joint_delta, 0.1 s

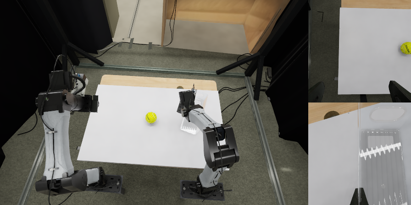R joints 15 103 62 -18 16 28, 423 -179 59, 56 -13 -82, -28 -96 -4, 3. L joints 12 78 98 -84 6 10, 278 293 304, 47 -1 -88, 1 -100 1, 92. Camera -80 -20 962, 50 3 -86, 7 -100 0

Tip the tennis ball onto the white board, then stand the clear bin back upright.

R499509496505521497537
